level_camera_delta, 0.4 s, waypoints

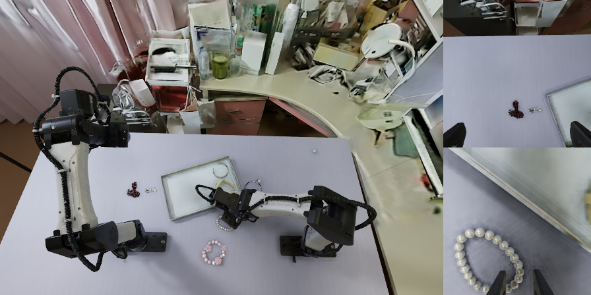R 50 943 209, -13 99 8, 58 1 82, 26. L -338 654 392, -1 88 47, 100 2 -2, 94. Camera 967, 1 88 48, 100 -1 0

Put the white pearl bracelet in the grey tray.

R503511498499499496501 L500500500
